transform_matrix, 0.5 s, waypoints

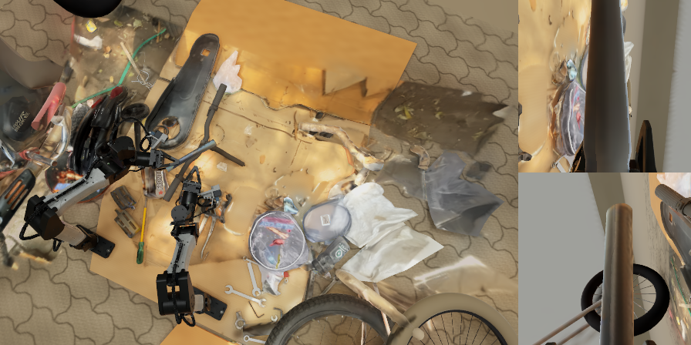R 466 -40 228, 96 29 5, -2 23 -97, 48. L 458 39 236, 39 -89 -24, 7 -23 97, 25. Camera 374 -357 1244, 18 9 -98, 45 -90 0
right matrix: 0.295 -0.021 0.955 0.466 -0.928 0.233 0.292 -0.040 -0.228 -0.972 0.050 0.228; gripper: 0.048
left matrix: 0.918 0.067 0.391 0.458 0.396 -0.231 -0.889 0.039 0.030 0.971 -0.238 0.236; gripper: 0.025

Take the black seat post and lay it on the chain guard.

right matrix: 0.284 -0.039 0.958 0.466 -0.934 0.213 0.285 -0.042 -0.216 -0.976 0.024 0.221
left matrix: 0.919 0.052 0.390 0.458 0.391 -0.228 -0.892 0.040 0.043 0.972 -0.230 0.239; gripper: 0.000
